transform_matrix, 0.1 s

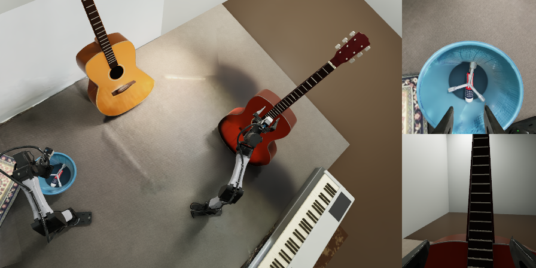R 471 -665 519, 68 -65 34, -69 -72 -2, 92. L 269 490 211, 31 -13 -94, -36 -93 1, 34. Camera 7 0 1664, 29 -22 -93, -6 -98 21
right matrix: -0.259 -0.690 0.676 0.471 0.227 -0.723 -0.652 -0.665 0.939 -0.015 0.344 0.519; gripper: 0.092
left matrix: 0.879 -0.364 0.307 0.269 -0.342 -0.931 -0.126 0.490 0.332 0.006 -0.943 0.211; gripper: 0.034

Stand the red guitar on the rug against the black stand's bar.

right matrix: -0.249 -0.701 0.668 0.471 0.225 -0.713 -0.664 -0.670 0.942 -0.015 0.335 0.516
left matrix: 0.878 -0.365 0.309 0.269 -0.342 -0.931 -0.127 0.490 0.334 0.006 -0.943 0.211; gripper: 0.035
